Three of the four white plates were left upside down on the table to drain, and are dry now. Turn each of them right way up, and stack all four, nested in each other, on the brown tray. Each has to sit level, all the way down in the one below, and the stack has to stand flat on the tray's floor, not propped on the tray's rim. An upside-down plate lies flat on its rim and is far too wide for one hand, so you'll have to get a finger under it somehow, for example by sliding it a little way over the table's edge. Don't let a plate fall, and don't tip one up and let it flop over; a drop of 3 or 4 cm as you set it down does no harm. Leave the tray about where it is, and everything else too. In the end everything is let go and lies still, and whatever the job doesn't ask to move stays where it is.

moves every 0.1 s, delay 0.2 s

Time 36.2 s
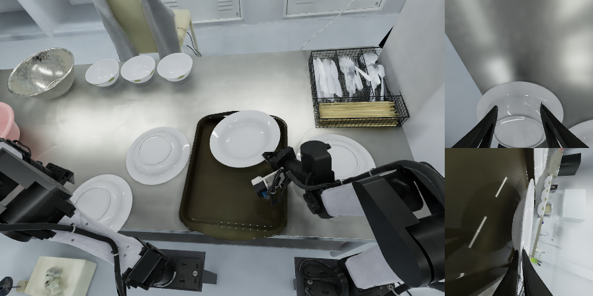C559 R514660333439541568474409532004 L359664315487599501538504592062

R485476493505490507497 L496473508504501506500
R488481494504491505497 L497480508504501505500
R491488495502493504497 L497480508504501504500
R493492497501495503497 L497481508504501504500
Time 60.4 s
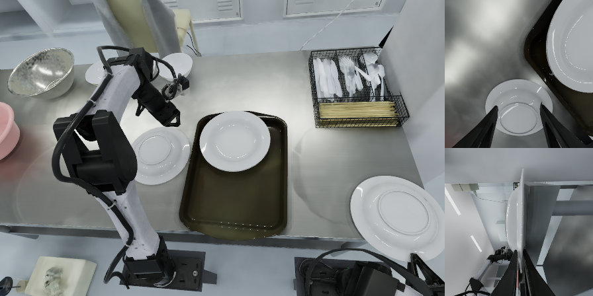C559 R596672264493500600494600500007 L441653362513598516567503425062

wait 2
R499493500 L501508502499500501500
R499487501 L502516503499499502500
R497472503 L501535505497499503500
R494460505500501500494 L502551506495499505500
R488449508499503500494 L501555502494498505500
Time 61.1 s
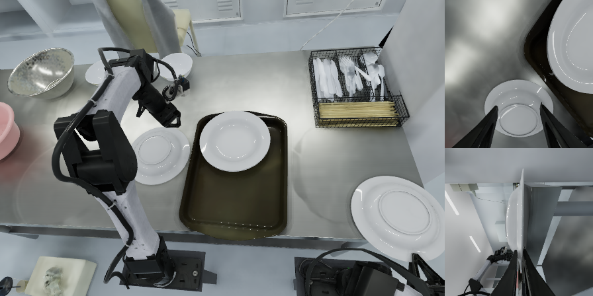C559 R597671264493501600495600498007 L441654362513598516567503425062

R485447510498505500495 L499550498495498504500
R484448520497505500500 L493533495497497503500
R483449530498505502500 L489522492499497503500
R479452543499499498500 L482513487499498502500
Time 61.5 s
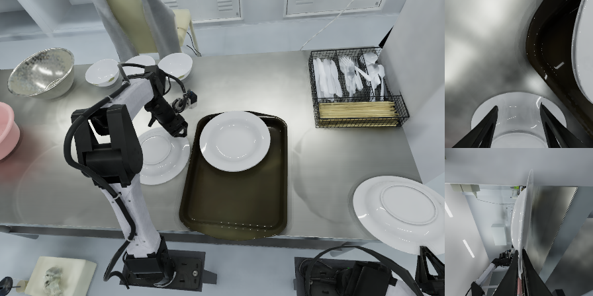C559 R595656266500508600500600492004 L441671363511599512566502424062

R477455552500493492497 L477506483
R474459549501487485497 L466499476501498503500
R474461543503484480497 L458500467500498503500
R473465534504482478497 L450501457499498503500
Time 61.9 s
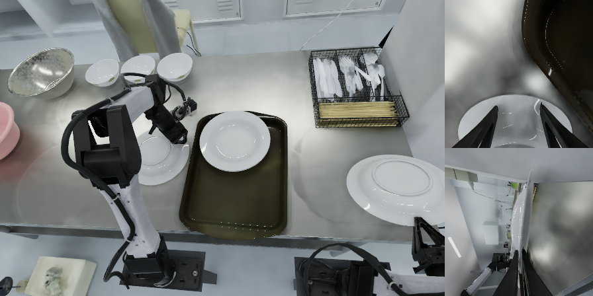C559 R589641281497515599515598486004 L439675359511599511565502424062

R473469529505480475497 L446501453499499503500
R476472524506479472497 L442502447499500504500
R500500500500500500497 L500500500500500500500
R500500500500500500497 L500500500
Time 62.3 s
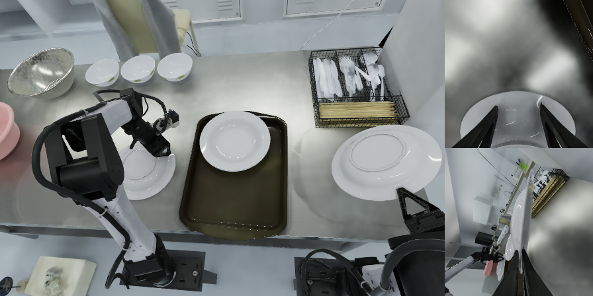C559 R581633292481518597544590492004 L427675349512599512568501426062

R499502500 L508501509
R492497503500496500497 L500497508
R495498501 L497497507502497501500
R496499500 L497497507502497501500
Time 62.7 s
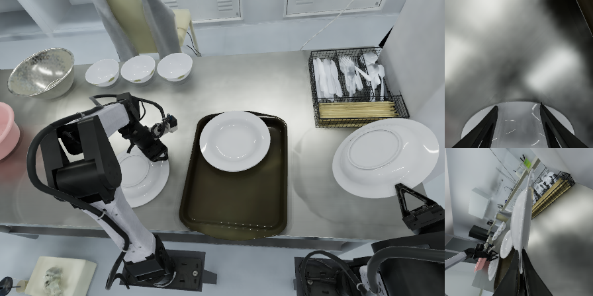C559 R580631294478519596555584496004 L425676345512599510566500425062

R496499500 L497497507
R493494504501495498497 L497496506
R490490507502493495497 L497495506502500502500
R484482512505487485497 L496492504502501503500
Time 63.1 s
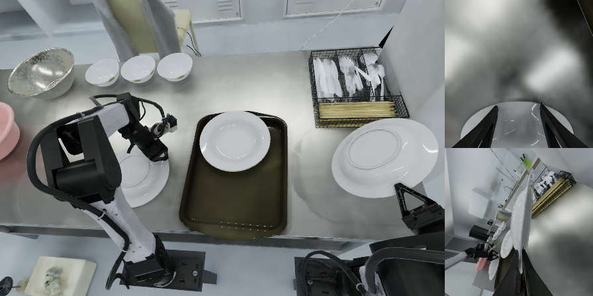C559 R579631294477519595554584496004 L425676345512599510567500426062

R480476516508483478497 L495490502502502504500
R478476518512481472497 L492490497502502504500
R477479517514480471497 L489489494502503504500
R477483517516480473497 L485490489502503503500
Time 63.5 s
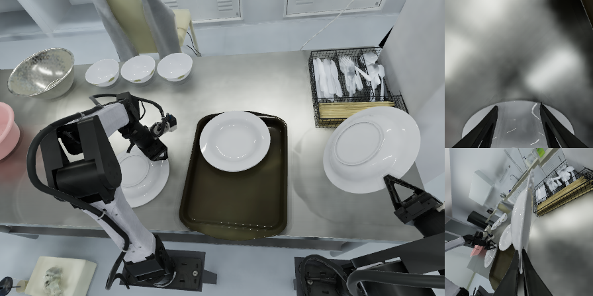C559 R573627298464521591568572510004 L425676345510599510567501426062

R478486517518480472497 L481490484502502503500
R477488517520481472497 L478492477501502502500
R476489516521481473497 L478494474501503502500
R473492514520481476497 L476496471501504502500
